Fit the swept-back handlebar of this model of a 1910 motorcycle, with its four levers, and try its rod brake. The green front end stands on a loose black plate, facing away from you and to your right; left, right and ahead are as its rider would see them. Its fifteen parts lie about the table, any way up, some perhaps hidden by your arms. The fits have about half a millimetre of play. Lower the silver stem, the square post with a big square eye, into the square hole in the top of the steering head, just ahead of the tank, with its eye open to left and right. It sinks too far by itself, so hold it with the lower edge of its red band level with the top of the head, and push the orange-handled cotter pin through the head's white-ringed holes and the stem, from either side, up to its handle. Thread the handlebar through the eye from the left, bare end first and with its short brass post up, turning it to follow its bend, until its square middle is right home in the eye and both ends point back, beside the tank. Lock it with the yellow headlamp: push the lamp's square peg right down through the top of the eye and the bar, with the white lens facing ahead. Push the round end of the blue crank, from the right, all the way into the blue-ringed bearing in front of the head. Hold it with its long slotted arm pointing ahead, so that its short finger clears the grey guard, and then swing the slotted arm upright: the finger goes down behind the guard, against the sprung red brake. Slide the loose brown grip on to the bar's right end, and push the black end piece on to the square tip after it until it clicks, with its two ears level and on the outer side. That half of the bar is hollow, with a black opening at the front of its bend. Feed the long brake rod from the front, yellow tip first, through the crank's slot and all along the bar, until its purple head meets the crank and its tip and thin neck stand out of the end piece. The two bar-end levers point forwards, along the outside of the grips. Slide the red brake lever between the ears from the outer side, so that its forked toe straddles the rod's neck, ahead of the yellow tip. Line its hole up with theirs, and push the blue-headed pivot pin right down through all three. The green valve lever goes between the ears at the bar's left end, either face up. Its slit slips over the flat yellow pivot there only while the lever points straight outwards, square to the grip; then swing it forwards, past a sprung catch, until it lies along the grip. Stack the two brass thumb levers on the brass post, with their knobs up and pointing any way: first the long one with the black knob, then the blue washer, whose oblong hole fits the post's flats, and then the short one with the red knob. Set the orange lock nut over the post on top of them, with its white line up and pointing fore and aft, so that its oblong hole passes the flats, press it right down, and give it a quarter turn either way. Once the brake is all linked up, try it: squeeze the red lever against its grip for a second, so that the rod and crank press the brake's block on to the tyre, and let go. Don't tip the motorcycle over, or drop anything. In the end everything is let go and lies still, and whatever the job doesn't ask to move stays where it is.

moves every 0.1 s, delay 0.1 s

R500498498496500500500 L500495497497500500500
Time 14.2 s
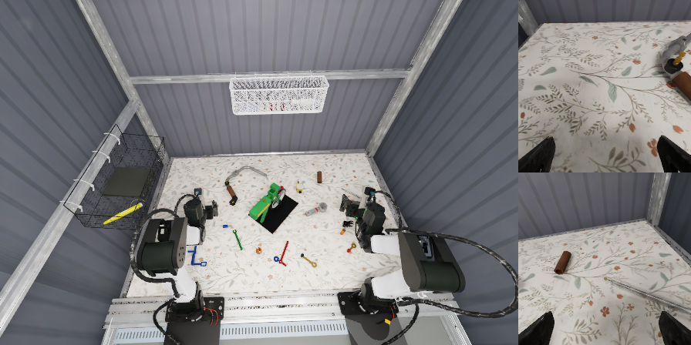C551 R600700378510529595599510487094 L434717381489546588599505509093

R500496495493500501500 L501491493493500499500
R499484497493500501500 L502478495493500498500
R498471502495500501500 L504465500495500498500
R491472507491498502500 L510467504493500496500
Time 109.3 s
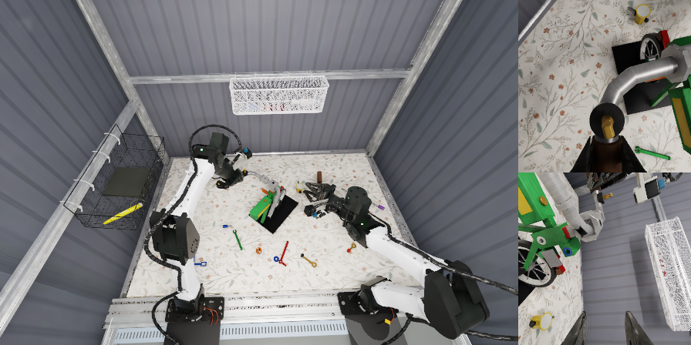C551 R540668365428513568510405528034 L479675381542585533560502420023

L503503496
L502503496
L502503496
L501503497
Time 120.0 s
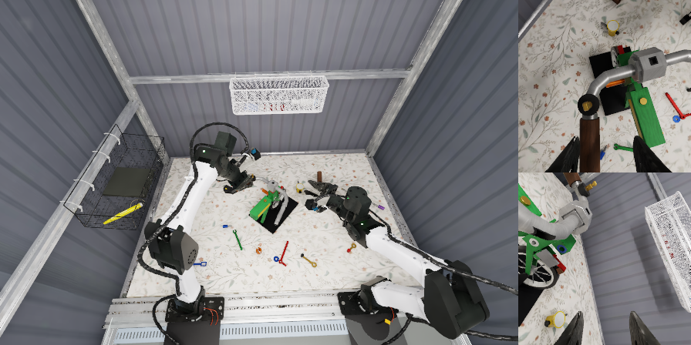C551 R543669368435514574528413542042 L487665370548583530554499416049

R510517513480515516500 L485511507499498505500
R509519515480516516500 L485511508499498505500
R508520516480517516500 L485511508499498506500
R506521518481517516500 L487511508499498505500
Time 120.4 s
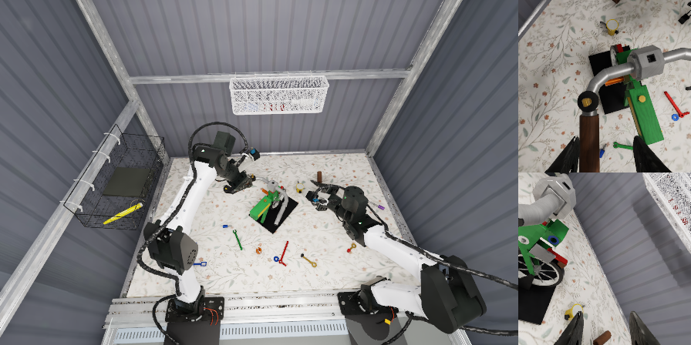C551 R546675372444521580546428551042 L486665370547583529555498416049

R503520518482517516500 L491510507499498505500
R501518520484518517500 L495509506499499504500
R501516520485518517500 L497508505499499503500
R501516520487519517500 L499506504
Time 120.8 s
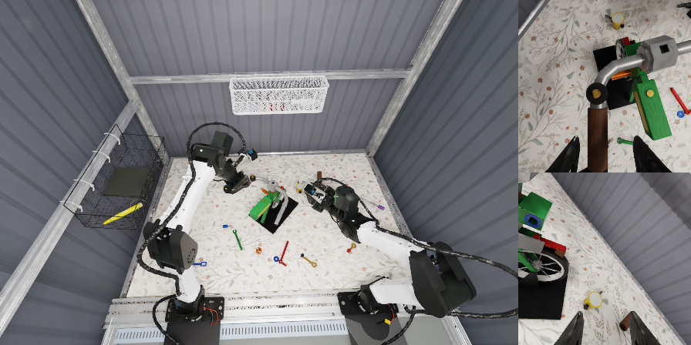C551 R547684377454531583563446556042 L484667371544585529555500417049

R502515520488520517500 L500501502
R501515520489521517500
R501515520491521517500 L501498501
R501515519492522517500
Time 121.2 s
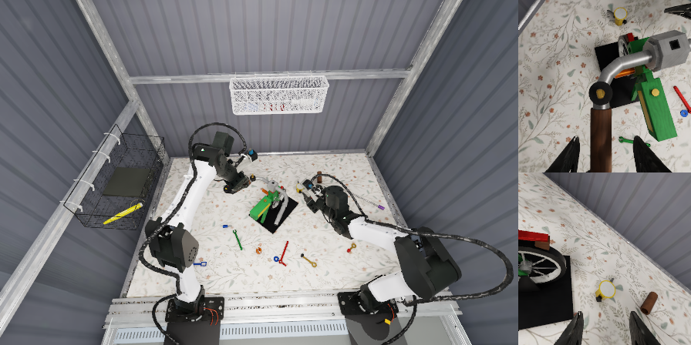C551 R547693382465540585578463550042 L483668371543585529556501417049

R502516518493522517500
R502516516494523517500
R502516516495524517500
R502518515496524516500
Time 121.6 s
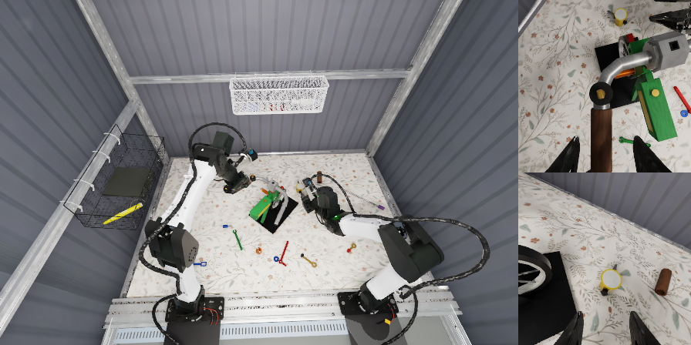C551 R548703385477546586591479536042 L483668371543585529556501417049

R502519514496523515500
R502518512498522514500
R501516510499520512500
R500507508501515509500
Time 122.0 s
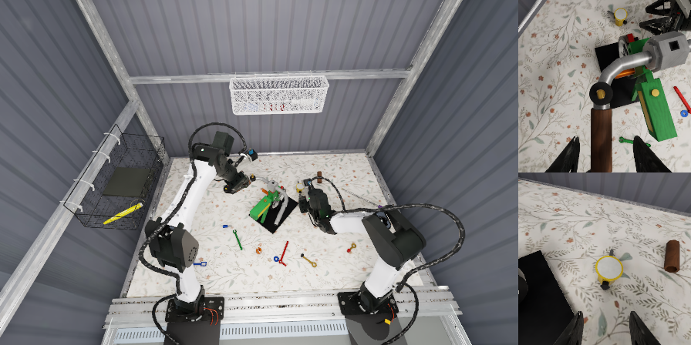C551 R548712388489551585598491518042 L483668371543585529556501417049

R498504508502512507500
R498502509502509506500
R496504509502508505500
R497505509502506503500
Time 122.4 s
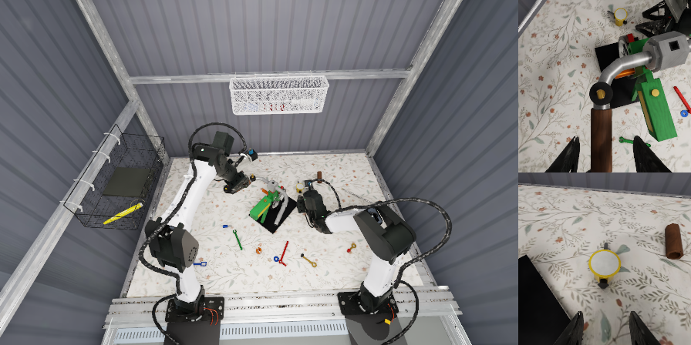C551 R549715389494552585600497509042 L483668371543585529556501417049

R497503509502504502500
R497501510502503502500
R497499511503503501500
R498500511503503501500
